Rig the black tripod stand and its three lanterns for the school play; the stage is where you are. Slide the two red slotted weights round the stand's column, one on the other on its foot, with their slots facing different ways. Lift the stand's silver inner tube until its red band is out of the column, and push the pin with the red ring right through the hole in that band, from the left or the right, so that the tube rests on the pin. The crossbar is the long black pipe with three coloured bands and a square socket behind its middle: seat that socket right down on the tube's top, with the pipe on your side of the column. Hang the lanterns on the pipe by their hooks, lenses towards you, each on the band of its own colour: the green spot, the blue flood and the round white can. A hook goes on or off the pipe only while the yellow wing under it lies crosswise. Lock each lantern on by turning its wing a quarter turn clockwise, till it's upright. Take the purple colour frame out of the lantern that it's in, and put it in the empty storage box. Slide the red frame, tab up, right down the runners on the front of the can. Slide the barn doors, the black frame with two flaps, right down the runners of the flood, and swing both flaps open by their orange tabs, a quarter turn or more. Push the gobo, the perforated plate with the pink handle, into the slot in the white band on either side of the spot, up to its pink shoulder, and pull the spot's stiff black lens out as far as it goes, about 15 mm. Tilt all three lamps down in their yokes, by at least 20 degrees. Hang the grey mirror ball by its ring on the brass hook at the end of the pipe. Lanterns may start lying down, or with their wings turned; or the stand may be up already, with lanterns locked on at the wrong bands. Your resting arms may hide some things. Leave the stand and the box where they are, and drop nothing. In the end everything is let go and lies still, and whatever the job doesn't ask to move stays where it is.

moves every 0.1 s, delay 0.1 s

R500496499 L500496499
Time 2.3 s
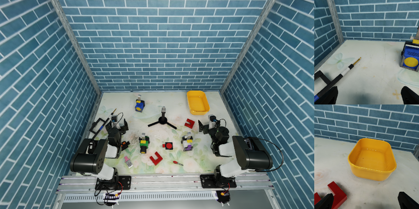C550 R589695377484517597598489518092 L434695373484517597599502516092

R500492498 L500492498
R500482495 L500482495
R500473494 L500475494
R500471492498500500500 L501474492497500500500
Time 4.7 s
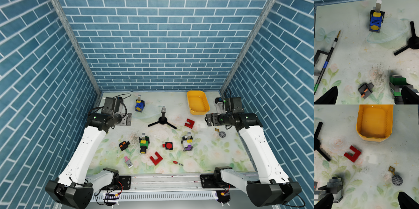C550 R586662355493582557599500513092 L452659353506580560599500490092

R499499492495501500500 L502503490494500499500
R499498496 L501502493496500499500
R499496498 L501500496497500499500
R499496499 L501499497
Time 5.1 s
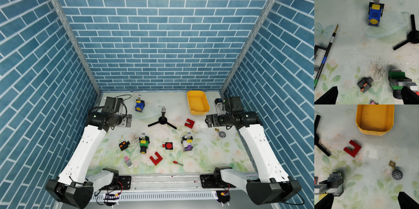C550 R586662352493585553599500513092 L452660351506583556599500489092

R499495499 L501499497
R499495499 L501498497
R499494500 L501499498
R499494500 L501498498
R499494500 L501498498
R499495500 L501498498
R499495500 L501498498
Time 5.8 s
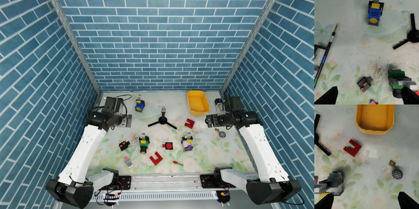C550 R586662352493585552599500513092 L453660351507583555599499489092

R499496500 L501498498
R500497499 L501498498
R500497500 L501499498
R500497500
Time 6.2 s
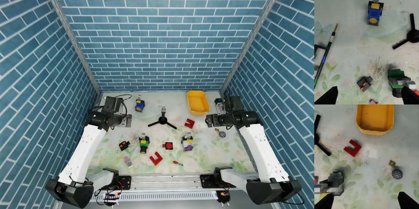C550 R586662352493585552599500512092 L453660351507583555599499489092

R500497500
R500497500
R500497500
R500497500
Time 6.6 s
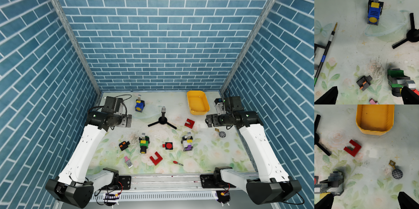C550 R586662352493585552599500512092 L453660350507584554599499489092

hold
hold
hold
hold
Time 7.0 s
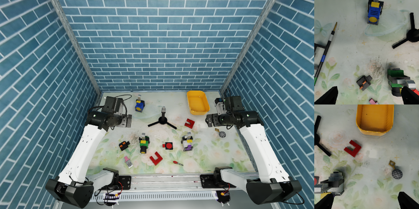C550 R586661352493585553599500512092 L453660350507584554599499489092

L505503496499505503500
L510506493498510505500
L519514484497520512500
L524521477495528517500
L531531468493538525500
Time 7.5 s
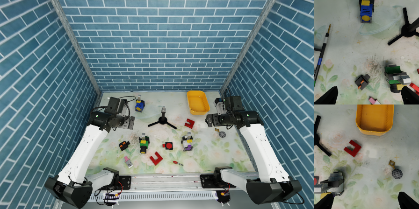C550 R586661352493585553599500512092 L459661348511585552597502476092

L532537462492544530500
L534539460492548533500
L533541461492549535500
L531541463493550536495
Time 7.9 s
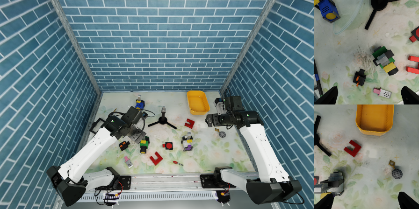C550 R586661352493585553599500512092 L474670336512591539572519433092

L530541463493550536495
L529539464494550535500
L529538464494551535500
L529536466494551534500
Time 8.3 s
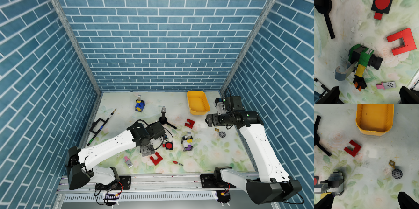C550 R586661352493585553599500512092 L488682323500596528517527405088

L531532468495551532500
L531527471495549529500
L528524473495547528500
L522521478495542526495
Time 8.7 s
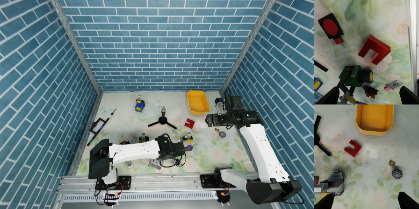C550 R586661352493585553599500512092 L502693311485596525460517410088

L517519482496538525495
L503521493497527519500
L492524502499519515500
L485521507500511510500
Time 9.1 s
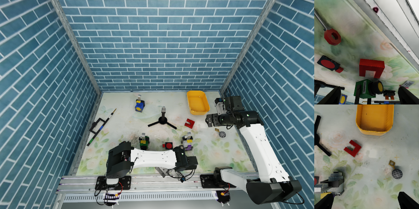C550 R586661352493585553599500512092 L511700305477593528430504429084

L484521510501506508500
L487515509501504507500
L489510508501502506500
L489507506501502506500
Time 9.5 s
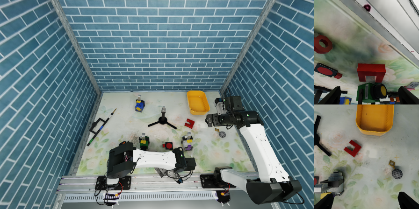C550 R586661352493585553599500512092 L510704306476593529425502433083

L488506506501501506500
L487506505501501506500
L487506505501501506500
L486506505501501507500
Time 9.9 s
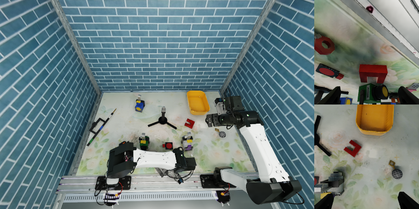C550 R586661352493585553599500512092 L511705306477593529425502434083

L486505505500501507500
L486505505500501507500
L486505505500501507500
L486505505500501507500
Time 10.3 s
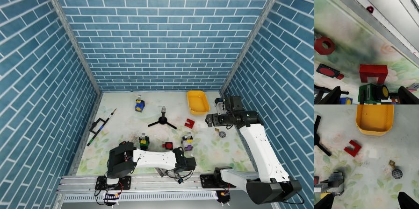C550 R586661352493585553599500512092 L511705306477593529425502434083

L486505505501500507500
L486505504501500506500
L487505503501500506500
L487504502500500506500
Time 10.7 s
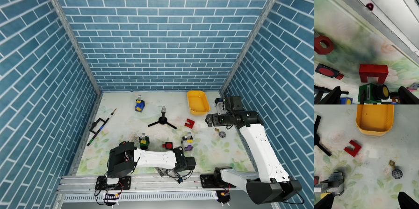C550 R586661352493585553599500512092 L510705307476593529425502434083

L489503503500500505500
L489503503500500505500
L489503502500500505500
L489503502500501505500
L489503502500501505500
L489503502500501505500
L489503502500500505500
L489503502500500505500
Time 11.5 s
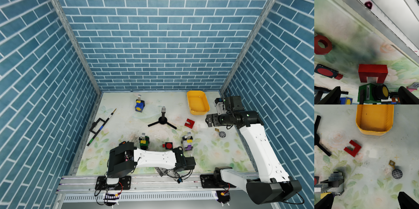C550 R586661352493585553599500512092 L510705307476593529425501434083

L491502502501500504500
L491502502501500504500
L491502502501500504500
L492502502500500504500
L492502502500500504500
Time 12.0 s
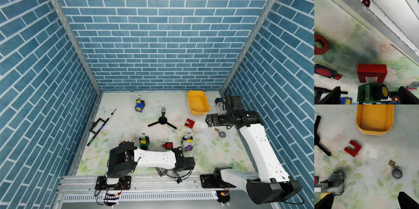C550 R586661352493585553599500512092 L509706307475592529425500434083

L492501502500500504500
L492501501500500504500
L492501501500500504500
L492501501500500504500
L492502501500500504500
L492501501500500504500
L493502501500500504500
L493501501500500504500
L493501501500500503500
L493501501500500503500
L493501501500500503500
L493501501500500503500
L494501502
L494501501
L494500501
L494500501
L495500501
L492506504
L490512506501500503500
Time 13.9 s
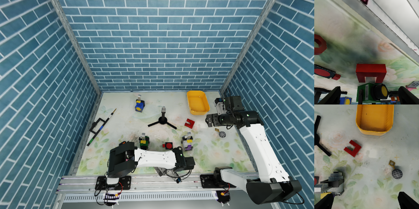C550 R586661352493585553599500512092 L508706307474592529425499434083

L489518509
L493520510
L498518509
L501516508
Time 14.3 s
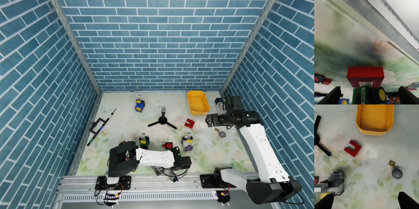C550 R586661352493585553599500512092 L503711309470591529425496434083

L504510506
L504506504
L503503503
L502502502
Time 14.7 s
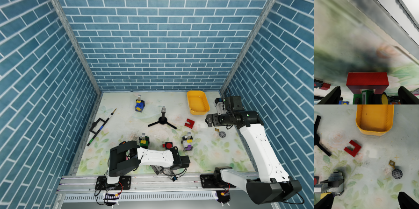C550 R586661352493585553599500512092 L504713310471591529425497434083

L501502502
L501502501
L500502501
L500502501
L500502501
L501502502
L501502501
L500501501
hold
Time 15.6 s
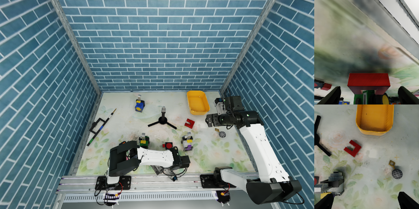C550 R586661352493585553599500512092 L504714310471591529425498434083

hold
L499504502
L498507503
L498508504
L499509505
L500509504
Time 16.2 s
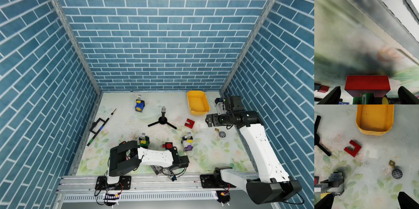C550 R586661352493585553599500512092 L503715311471591530425497434083

L500508503
L501505502
L501503502
L501502502
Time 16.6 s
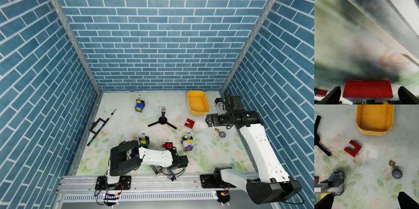C550 R586661352493585553599500512092 L503717311471591530425498434083

L501502502
hold
hold
hold
L500500501500500500460
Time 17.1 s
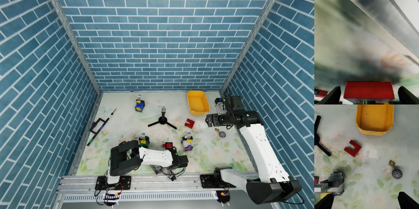C550 R586661352493585553599500512092 L503718312471591530425498434083

L500500501500500500460
L500500501500500500460
L500500500500500500460
L500500500500500500460
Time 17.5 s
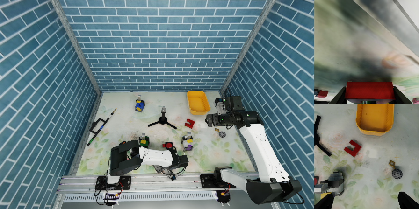C550 R586661352493585553599500512092 L503718312471591530425498434062

L500500500500500500460
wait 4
L500492500
L500483500
L501467500500499500490
L502452499500497499490
L509453498501490497490
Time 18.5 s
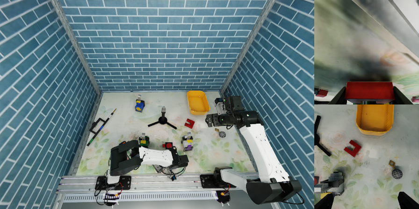C550 R586661352493585553599500512092 L503716312471591529425497434062

L512460496502484494490
L511470494502478493490
L509479493501475494490
L509484493501473495490
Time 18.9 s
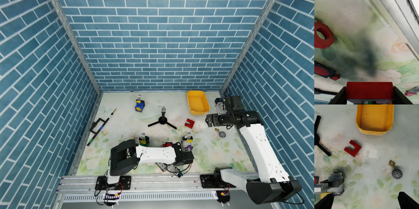C550 R586661352493585553599500512092 L509708311474593526434502425062

L509486493501472495490
L511481495501464492490
L512477497501457489490
L509476500501458490490
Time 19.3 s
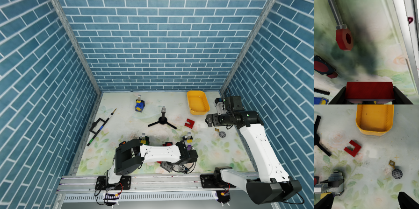C550 R586661352493585553599500512092 L514707309475595518457506410062

L505477500501462492490
L500479499500467494490
L498480499500470495490
L497479501500471495490
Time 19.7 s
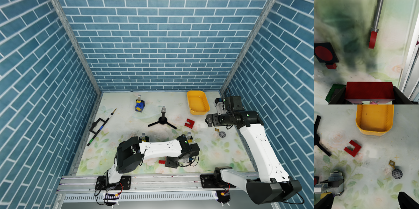C550 R586661352493585553599500512092 L517703310479597511492509401062

L498477503500471495490
L498476505500471494490
L498475505500471494490
L496475505500471494490
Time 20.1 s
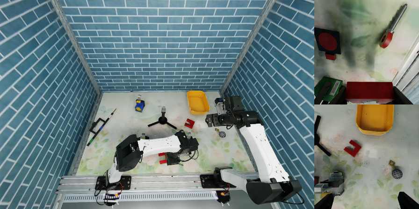C550 R586661352493585553599500512092 L517701312481598505519509402062

L495473505500472494490
L494472506500472493490
L494469508500472492490
L494467509500472491490
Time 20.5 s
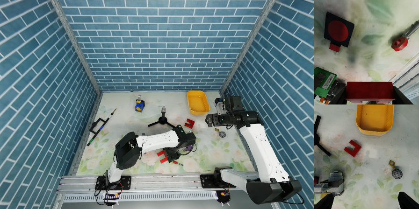C550 R586661352493585553599500512092 L516700315483598500544508410062

L494464509501471491490
L493462509501472490490
L493462509501472491490
L491463510500472491490
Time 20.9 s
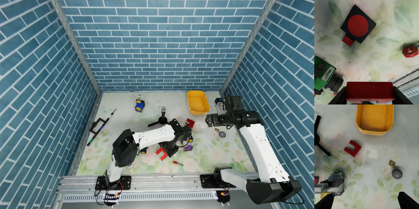C550 R586661352493585553599500512092 L514697320487599497566506425062

L491464511500472491490
L486463519499464490490
L483460526499457489490
L484461526499459489490
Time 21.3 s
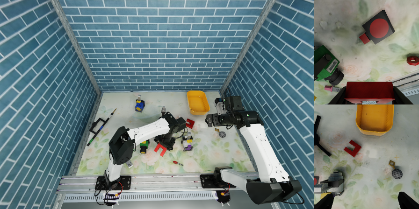C550 R586661352493585553599500512092 L510694327493599492586502449062

L487463521500464490490
L490467513499470490490
L493469511499472490490
L493469513499473490490
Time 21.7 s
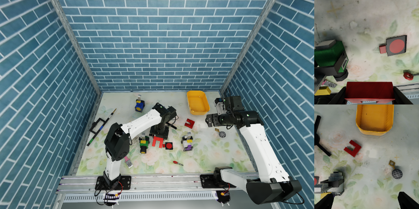C550 R586661352493585553599500512092 L505691337500600490598499482062

L492469517499472490490
L492470518500473490490
L493473518499473490490
L494476518499473491490
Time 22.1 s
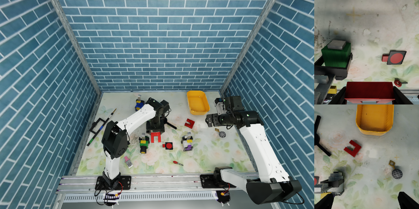C550 R586661352493585553599500512092 L500689344506599490599495509062

L496477520498473490490
L497480522498473490490
L498484523497473491490
L498489523496474491490
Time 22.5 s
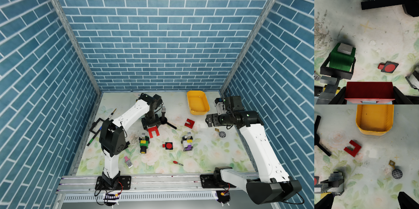C550 R586661352493585553599500512092 L496687352513599491593491535062

L500491524496474491490
L501492525497474490490
L503492528498473490490
L504493530498473489490
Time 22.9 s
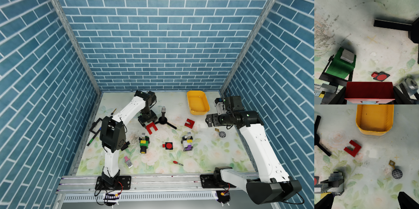C550 R586661352493585553599500512092 L491690360517598489581492558062

L505494532498473489490
L505502543496466488490
L504509553494458487490
L506511552495460486490
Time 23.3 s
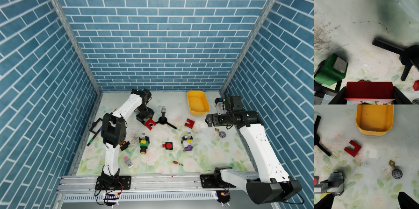C550 R586661352493585553599500512092 L488695371523597490561493579062

L509509545496465487490
L514502535497472487490
L519497532499476487490
L520494529500479487490
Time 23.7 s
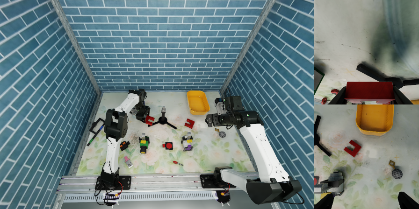C550 R586661352493585553599500512092 L485705384529595493530498595062

L517493526500482488490
L515490522501486489490
L515486519502489489490
L515481514503492490490
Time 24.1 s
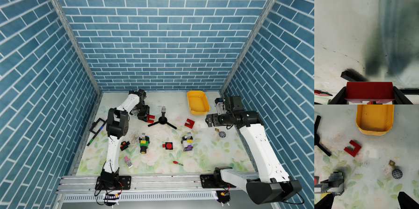C550 R586661352493585553599500512092 L485710389533594495515500599062

L515478511503495490490
L515477510504497491490
L515478509504498491490
L514478509504498491490
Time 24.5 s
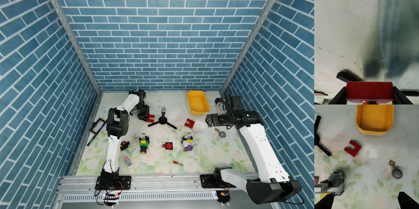C550 R586661352493585553599500512092 L486711390534594496511500599062

L514478508504498491490
L514478508503498491490
L514478508503498491490
L514478507503498491490
L514478507503498492490
L514478507503499492490
L513478507503499492490
L513478506503499492490
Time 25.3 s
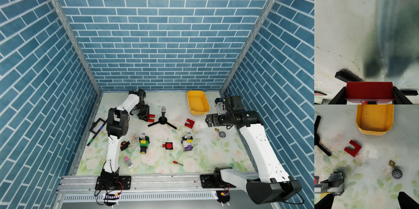C550 R586661352493585553599500512092 L486711391534594497511500599062

L513479505503499492490
L513479505503499492490
L513479505503499492490
L513479505503499492490
L513479505503499492490
L512480505503499492490
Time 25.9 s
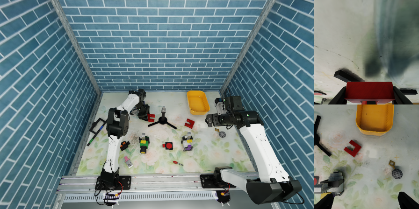C550 R586661352493585553599500512092 L486710391535593497510499599062

L510482504503499494490
L507485503502499496490
L505487503502500497490
L505487503503500497490
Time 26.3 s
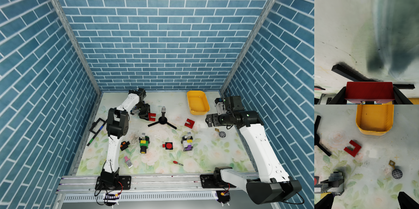C550 R586661352493585553599500512092 L488708392539592498509499600062

L504489501502500497490
L503491499
L503491500
L503491500
L503491500
L503491500
L503491500
L503491500
L503491500
L503491500
L503491500
L502491500
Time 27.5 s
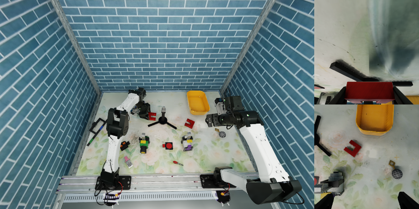C550 R586661352493585553599500512092 L489708392540592498509498600062

L502492500
L501492500
L501492500
L501493500
L505498499502500500490
L510504497502499501490
L515509495
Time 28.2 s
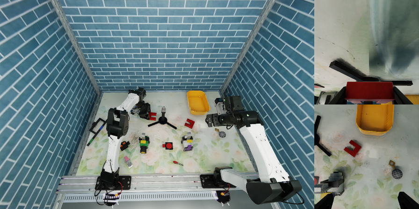C550 R586661352493585553599500512092 L489708392541591498508498600062

L517511494502499502490
L515506497503499502490
L513502500504499502490
L510500503504499502490
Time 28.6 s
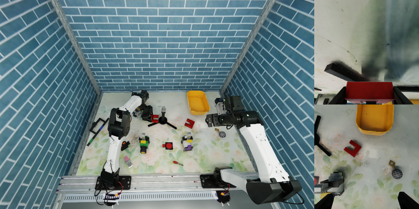C550 R586661352493585553599500512092 L494712390541591497508500600062

L508499502504499502490
L507500502503499503490
L508501500503500503490
L507501500502500503490
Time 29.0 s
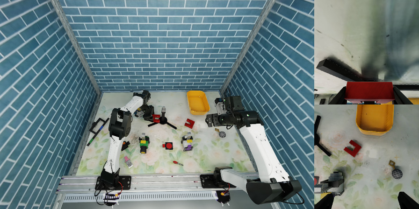C550 R586661352493585553599500512092 L497712391541591499506498600062

L508501500502500502490
L507501501502500502490
L506501502503500502490
L504501503503501502490
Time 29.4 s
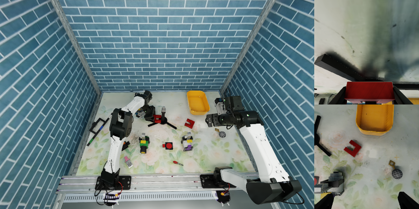C550 R586661352493585553599500512092 L499712390541591499506499600062

L503501503503501503490
L501501503503500503490
L501501503503500503490
L501501503503500502490
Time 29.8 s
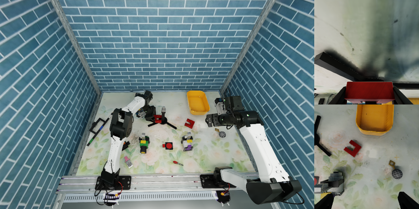C550 R586661352493585553599500512092 L499712390541591499506498600062

L501501503503501502490
L501501503503501502490
L501501503502501502490
L501501503503501502490
L501501503503501502490
L501501503503501502490
L501501503503501502490
L501501503503501502490
L501501502502501502490
hold
